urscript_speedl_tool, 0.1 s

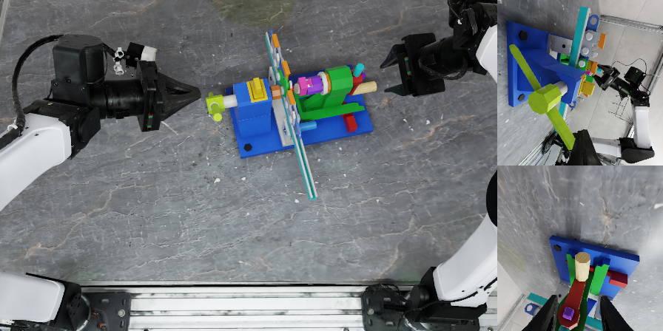R 271 704 413, -39 89 23, 20 33 -92, 42. L -87 646 344, 90 35 27, 26 -92 30, 0. Camera 815, 1 95 32, 100 -1 0

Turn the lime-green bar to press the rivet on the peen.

speedl(in_tool([0.015, 0.009, 0.023, 0.00, 0.00, 0.00]), a=5) # right
rq_move(141) # right
speedl(in_tool([0.000, 0.000, 0.000, 0.00, 0.00, 0.00]), a=5) # left
rq_move(255) # left
